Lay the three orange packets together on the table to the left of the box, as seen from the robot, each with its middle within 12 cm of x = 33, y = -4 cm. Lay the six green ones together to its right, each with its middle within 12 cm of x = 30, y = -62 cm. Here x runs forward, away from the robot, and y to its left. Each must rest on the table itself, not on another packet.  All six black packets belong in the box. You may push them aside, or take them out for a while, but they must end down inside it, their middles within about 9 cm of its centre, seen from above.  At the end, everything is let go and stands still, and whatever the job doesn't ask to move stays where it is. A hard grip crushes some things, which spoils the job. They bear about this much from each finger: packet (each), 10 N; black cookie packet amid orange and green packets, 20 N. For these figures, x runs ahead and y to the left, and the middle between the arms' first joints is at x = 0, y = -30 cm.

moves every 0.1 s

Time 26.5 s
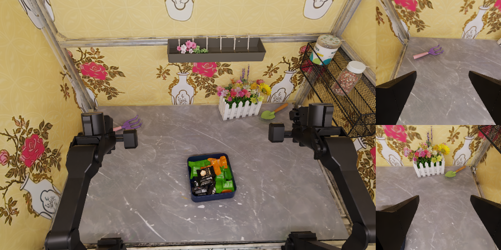C551 R589653373499564577600502500085 L433658369499558581600497504086

L513507498497506503477
L526514496494512505477
L543523493489519509491
L553528491486523511510
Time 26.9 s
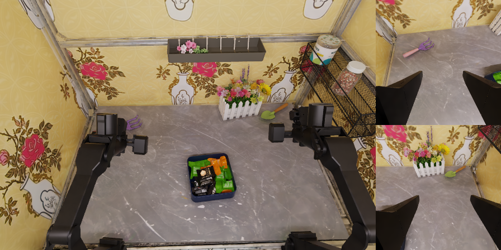C551 R589653373499564577600502500085 L445665368509567574599504485066

L559530490485526512500
L558530490486526512500
L558530490486526512500
L558530491485526512500
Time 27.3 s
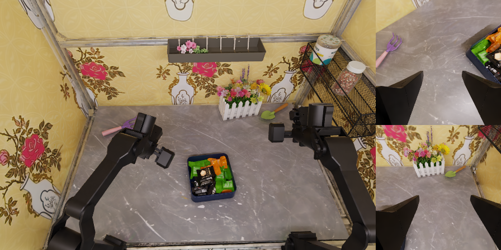C551 R589653373499564577600502500085 L469677364520583552585512449064

L558530491485527512500
L558530490485527512500
L558530490485526512500
L558530490485526512500
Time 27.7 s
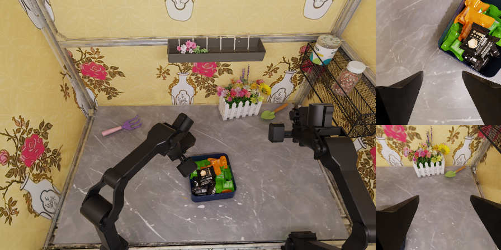C551 R589653373499564577600502500085 L493690361519595526559510420064

L556529491486526511500
L556529490486526511500
L544522492489520509500
L534517494491515507500
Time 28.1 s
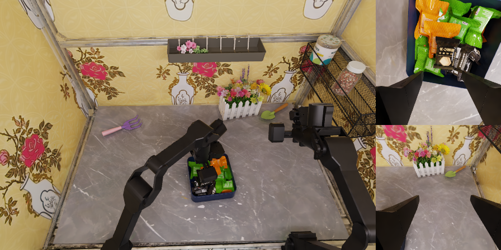C551 R589653373499564577600502500085 L513701358510599503529500404064

L516509498495508503500
L505502499499503501500
hold
hold
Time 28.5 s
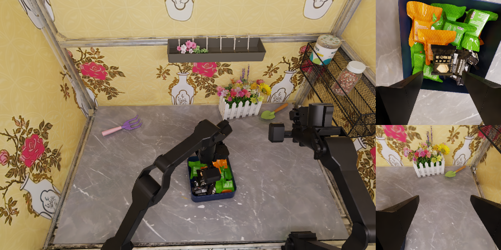C551 R589653373499564577600502500085 L516702357508600500525498403064

hold
hold
L501511500501500497500
L502523501501500494500
L501525501500500496500
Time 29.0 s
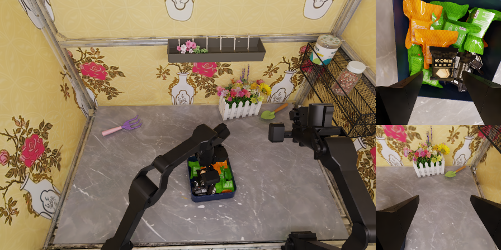C551 R589653373499564577600502500085 L516708358513599501525498403064

L501518501
L501514499
L501514500
L500508500
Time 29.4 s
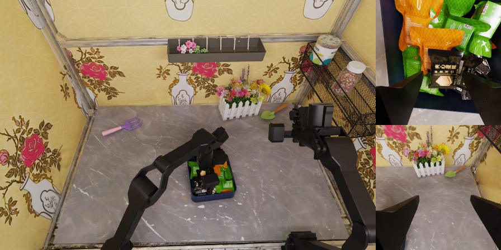C551 R589653373499564577600502500085 L516713357514599501525497403064

L500503500
hold
hold
L499501500500500500479
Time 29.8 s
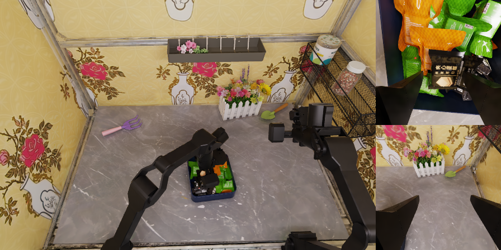C551 R589653373499564577600502500085 L516713357514599501525497403058

L499501500500500500479
L500501500500500500491
hold
hold
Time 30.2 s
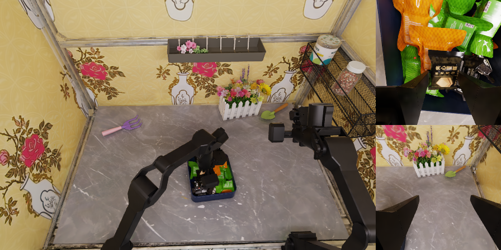C551 R589653373499564577600502500085 L516713357514599501525497403045

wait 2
L500495499
L500489499
L500485501
L499483500
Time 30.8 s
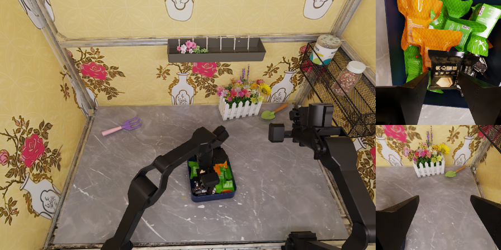C551 R589653373499564577600502500085 L516710357514599501525497403045

L499478500
L499475500
L499483500
L499495500
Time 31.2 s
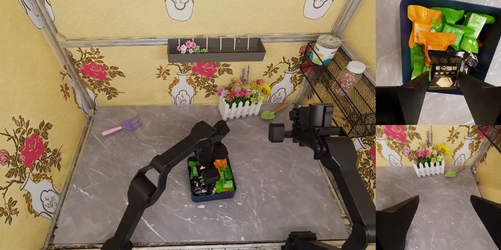C551 R589653373499564577600502500085 L516702357514599501525497403045

hold
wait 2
L487500491500498500500
L475500482500495501500
L459500470499492502500
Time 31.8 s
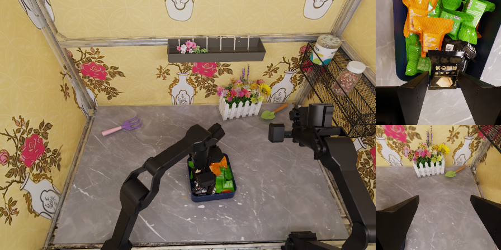C551 R589653373499564577600502500085 L509702352513599501529497404045

L449499463499489503500
L445502459498489503500
L444506460499488503500
L451523465499489503500
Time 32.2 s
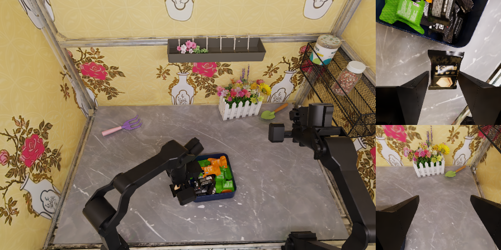C551 R589653373499564577600502500085 L487704336508600501543497410045

L458540470499489503500
L475545481499491502500
L488543491499493501500
L498531498500497500500
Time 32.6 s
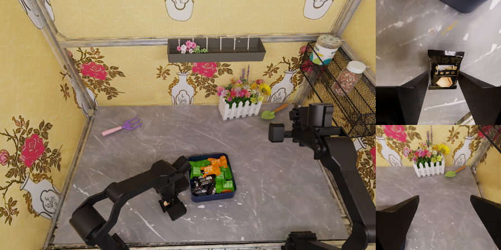C551 R589653373499564577600502500085 L478720329505600501553498415045

L499521499
L500509501
L500503500
hold
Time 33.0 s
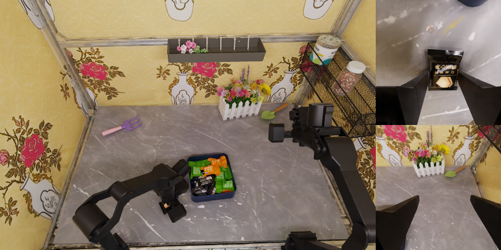C551 R589653373499564577600502500085 L478724329506600501553498416045

hold
hold
L500499500500500500519
L499498500500500500519
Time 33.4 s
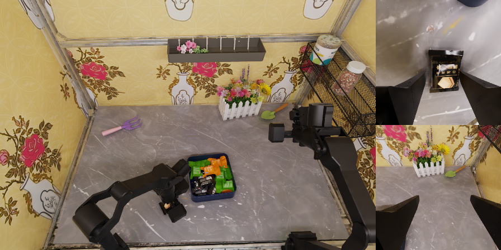C551 R589653373499564577600502500085 L478724329506600501553498416060

L500498500500500500510
hold
hold
hold
hold
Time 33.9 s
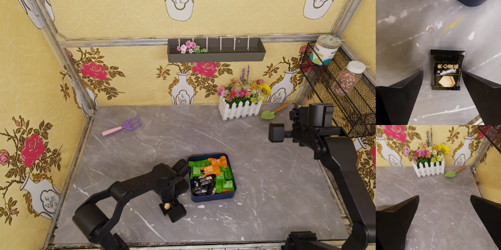C551 R589653373499564577600502500085 L478723329505600501553498416064

L500484500500500500480
L500469500500500500480
L507451505500505500492
L513441510500509500509
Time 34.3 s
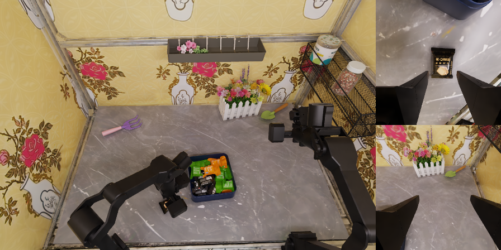C551 R589653373499564577600502500085 L480709331506600501551498414045

L530454524501511499500
L544473535501511499500
L553492541500512499500
L554499542500512499500
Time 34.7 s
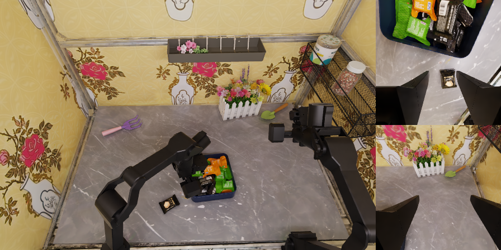C551 R589653373499564577600502500085 L497700345507600500536498407044

L553505541500512499500
L554504542501512498500
L544503534503509497500
L533502526505507495500
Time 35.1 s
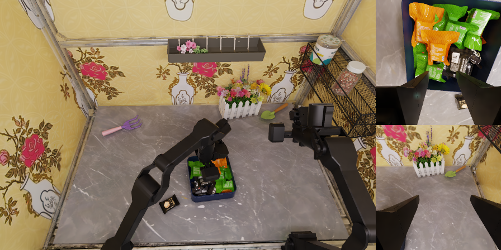C551 R589653374499564577600502500085 L517702360510599501522499402044

L517501513503504497500
L506501504
hold
hold
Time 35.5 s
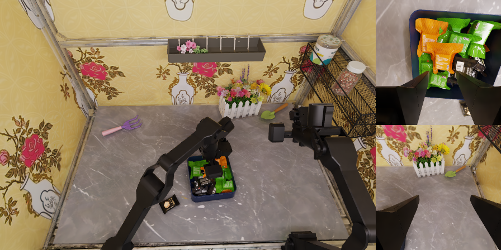C551 R589653374499564577600502500085 L520702362512599503519500402044

hold
L499511501495500497500
L499520502490500494500
L499526501488500495500
L500524499490501499500
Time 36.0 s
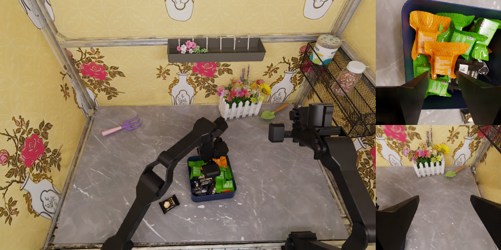C551 R589653374499564577600502500085 L519710363517598491520488403044

L501518498494501501500
L501512498
L501510498
L501511498
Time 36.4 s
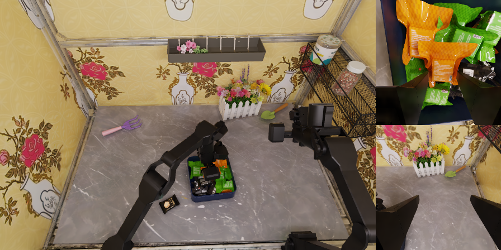C551 R589653374499564577600502500085 L519716362516598487519484403044

L501506499
hold
hold
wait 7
L499500500499500500484
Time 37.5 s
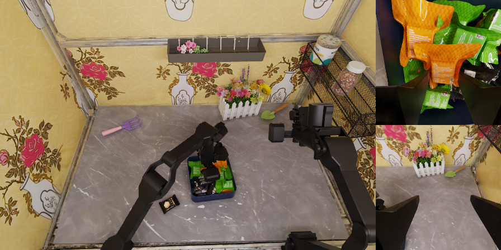C551 R589653374499564577600502500085 L520717361516598487519484403039

L500500500500500500484
hold
hold
hold
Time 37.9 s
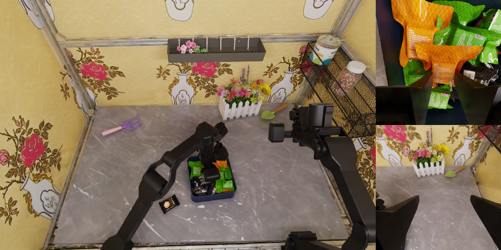C551 R589653374499564577600502500085 L520717361516598487519484403030

hold
L499494501
L499488501
L499481503502500498500
L499478503504500496500
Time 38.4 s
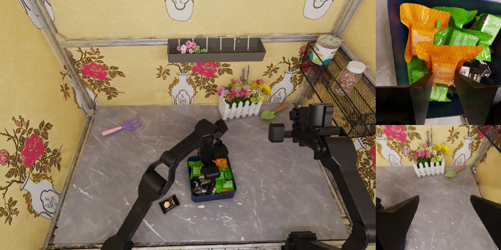C551 R589653373499564577600502500085 L519712362517598488519485403030

L498472505505500495500
L498468504505500495500
L499479503504500496500
L500494501
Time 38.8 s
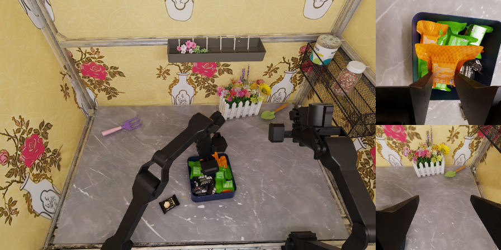C551 R589653373499564577600502500085 L519702364523597494519490402030

hold
hold
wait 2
L485500503500501502500
L470500508500501503500
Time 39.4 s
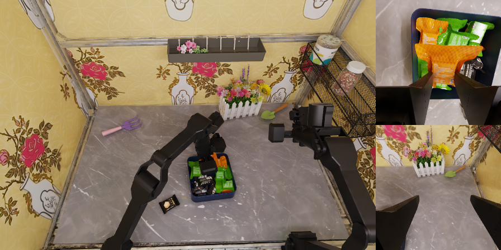C551 R589653373499564577600502500085 L516703364522597494518490402030

L449500514501502505500
L438500517502503506500
L433500518502504507500
L433499518501504506500
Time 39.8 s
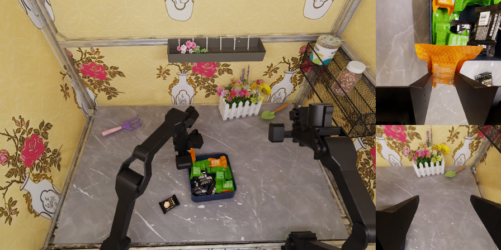C551 R589653373499564577600502500085 L491702371514599495514493401030

L433499517501504506500
L432500517502503507500
L432502518502503507500
L433503518502504506500
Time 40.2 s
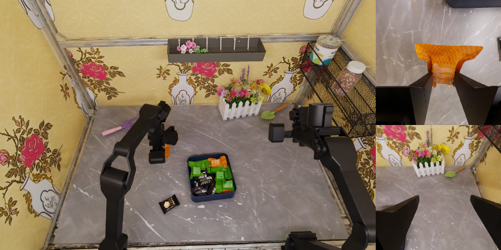C551 R589653373499564577600502500085 L464703377506600496510495401030

L440519516501504506500
L447534514501504507500
L467542508501503505500
L483542504501501503500
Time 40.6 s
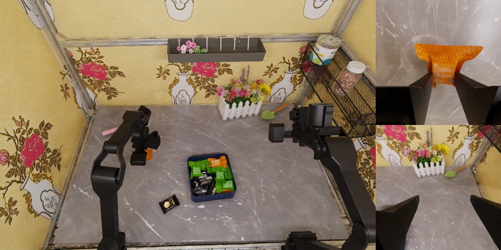C551 R589653373499564577600502500085 L446715382499600497505497400030

L495531501
L497521500
L500509501
L500502500
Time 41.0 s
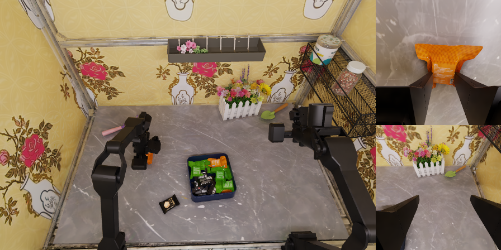C551 R589653373499564577600502500085 L445722382498600497505498400030

hold
hold
L500500500500500501514
L500499500500500501514
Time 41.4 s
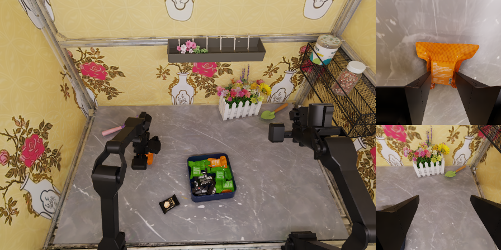C551 R589653373499564577600502500085 L445722382498600497505497400041

L500499500500500500508
hold
hold
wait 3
L500484500
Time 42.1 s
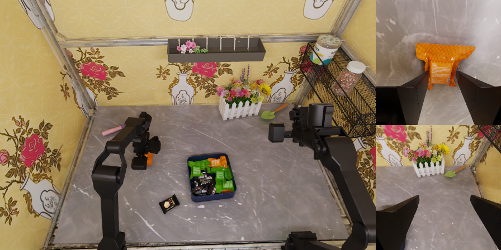C551 R589653373499564577600502500085 L445722382498600497505498400044

L501468500
L512451498501500498500
L524444496501499495500
L545460493501499494500
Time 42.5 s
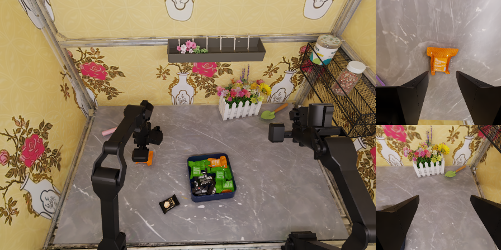C551 R589653373499564577600502500085 L452703381501600499505499400044

L559478490501499494500
L568494489501499494500
L568499489500499493500
L569502490500498494500
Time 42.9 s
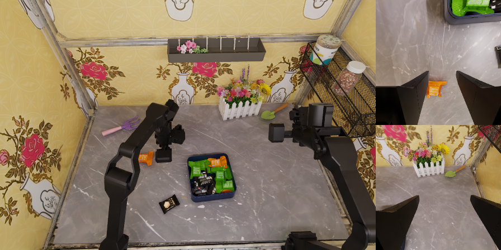C551 R589653373499564577600502500085 L479700377510600500506499400044

L569502490501498494500
L569503488501499494500
L569502489501499493500
L568502489502499492500
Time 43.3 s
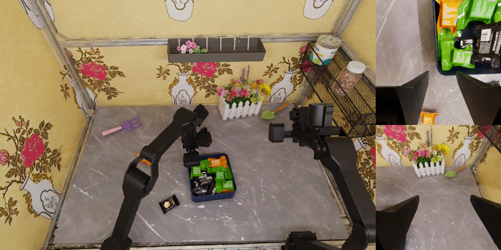C551 R589653373499564577600502500085 L506701373518598502508500400044

L568502489504499491500
L555502492504499492500
L541501494504499493500
L519501498502499496500
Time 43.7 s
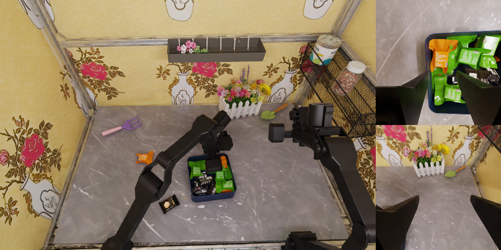C551 R589653373499564577600502500085 L527702370528596507509505401044

L506501500
hold
hold
hold
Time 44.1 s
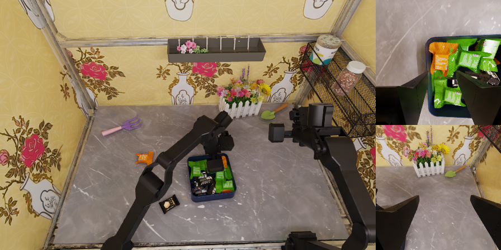C551 R589653373499564577600502500085 L527702370528596508510505401044

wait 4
L502512499499500501500
L504522500498500502500
L504529500497500503500
L504530500497500503500
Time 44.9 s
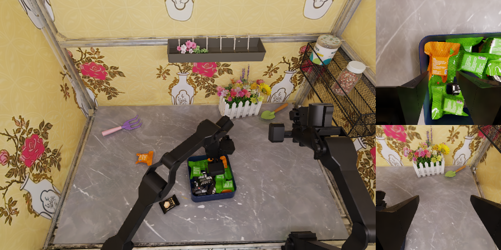C551 R589653373499564577600502500085 L528711370526597505509502400044

L503522501
L502515500498500501500
L502510500
L503511500
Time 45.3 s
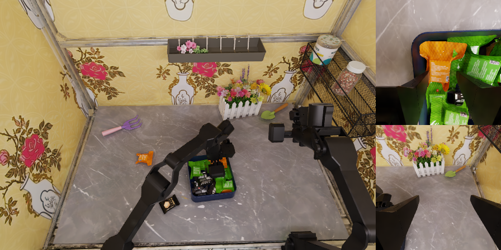C551 R589653373499564577600502500085 L529717370524597503509501400044

L501506500
L501504499
L500502499
hold
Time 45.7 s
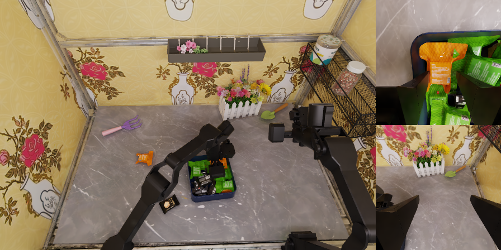C551 R589653373499564577600502500085 L529717370524597503509501400044

hold
L500502499
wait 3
L499501500500500501483
L499501500500500501483
L500500500500500500493
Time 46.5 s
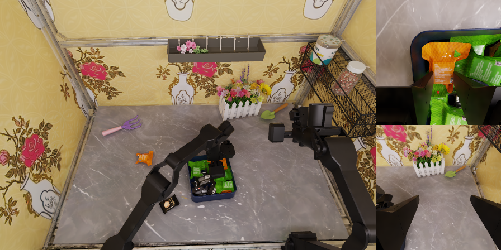C551 R589653373499564577600502500085 L529718370524597503510501400028

L501500500
hold
hold
L499494500
